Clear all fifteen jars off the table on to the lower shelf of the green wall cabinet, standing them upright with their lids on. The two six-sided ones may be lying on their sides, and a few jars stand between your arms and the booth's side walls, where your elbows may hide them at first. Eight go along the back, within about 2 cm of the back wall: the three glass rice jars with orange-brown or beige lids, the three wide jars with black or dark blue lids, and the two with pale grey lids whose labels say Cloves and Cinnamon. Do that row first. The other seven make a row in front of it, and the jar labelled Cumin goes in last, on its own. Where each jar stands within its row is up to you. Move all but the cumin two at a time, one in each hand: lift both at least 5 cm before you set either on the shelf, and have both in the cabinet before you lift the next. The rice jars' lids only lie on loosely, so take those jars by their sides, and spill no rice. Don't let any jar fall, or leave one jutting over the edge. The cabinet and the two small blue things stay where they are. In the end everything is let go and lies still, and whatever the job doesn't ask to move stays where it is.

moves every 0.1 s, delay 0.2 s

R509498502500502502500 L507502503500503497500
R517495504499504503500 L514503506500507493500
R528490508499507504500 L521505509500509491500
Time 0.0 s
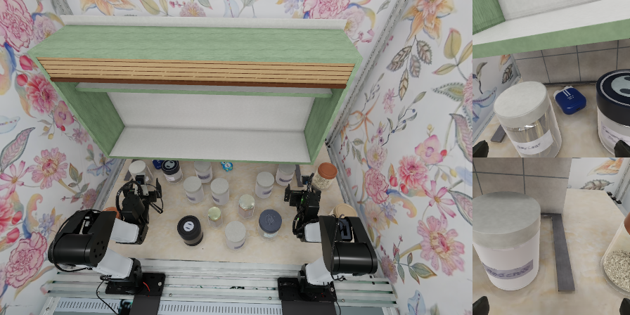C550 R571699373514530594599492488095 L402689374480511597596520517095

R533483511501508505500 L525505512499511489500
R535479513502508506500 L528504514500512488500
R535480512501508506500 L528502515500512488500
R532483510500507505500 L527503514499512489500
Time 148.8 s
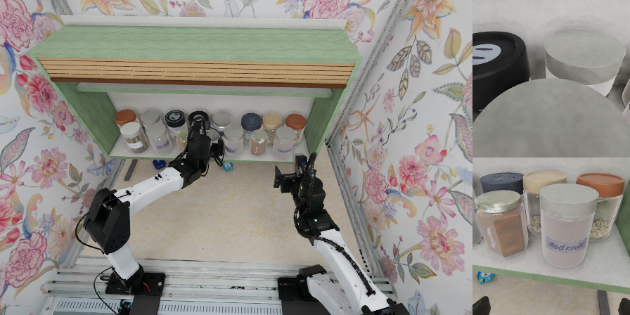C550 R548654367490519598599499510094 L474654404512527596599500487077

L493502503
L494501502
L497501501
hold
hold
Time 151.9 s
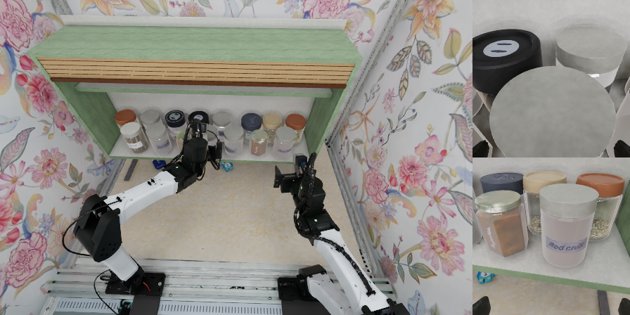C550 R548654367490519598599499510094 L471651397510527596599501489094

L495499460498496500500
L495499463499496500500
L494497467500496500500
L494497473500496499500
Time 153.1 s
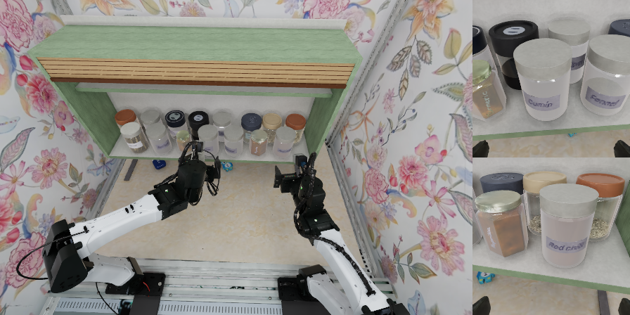C550 R548654367490519598599499510094 L471648373510526596599501489094

L497499490
L497499493
L497498496
L496499498
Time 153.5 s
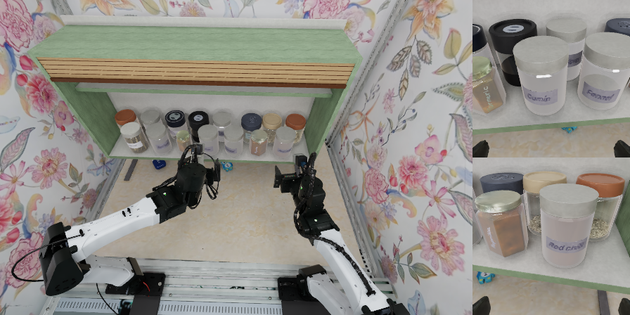C550 R548654367490519598599499510094 L471648370511526596599501488094

L496499498
L496499498
L496499498
L497499498
L498499499
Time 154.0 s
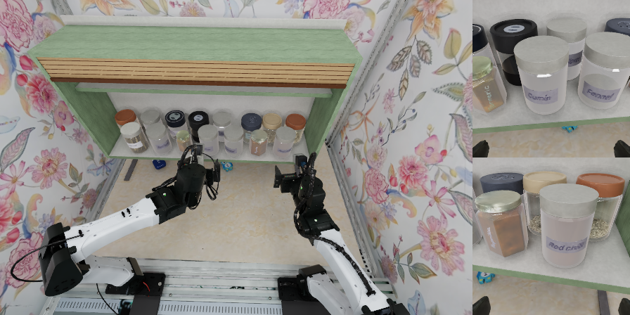C550 R548654367490519598599499510094 L471648369511526596599501489094

hold
hold
hold
hold
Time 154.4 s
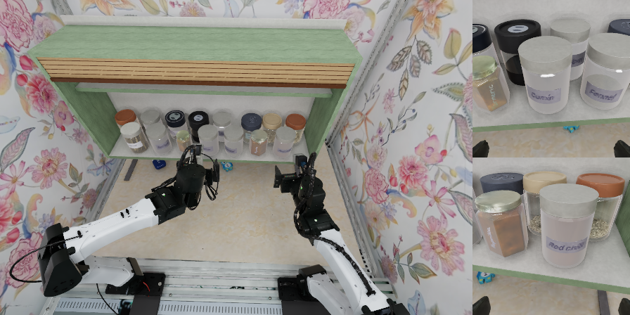C550 R548654367490519598599499510094 L470647369509526596600501490094

hold
hold
hold
hold
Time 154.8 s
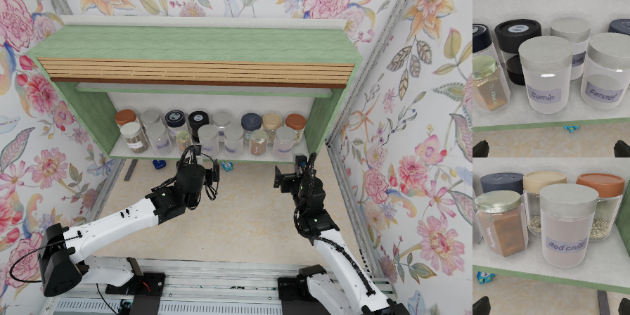C550 R548654367490519598599499510094 L470647369509526596600501490094

hold
hold
hold
hold
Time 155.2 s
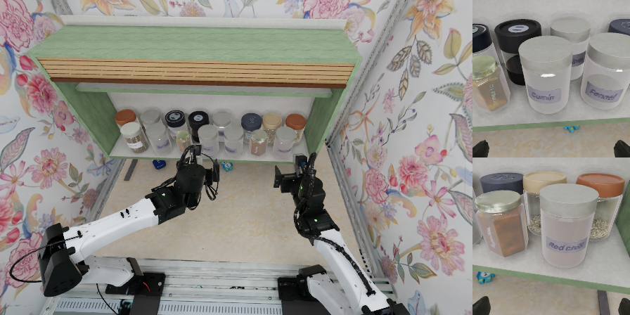C550 R548654367490519598599499510094 L470647369509526596600501490094

hold
hold
hold
hold
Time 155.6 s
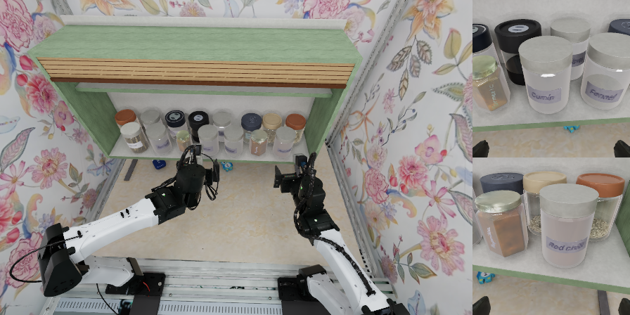C550 R548654367490519598599499510094 L470647369509526596600501490094

done
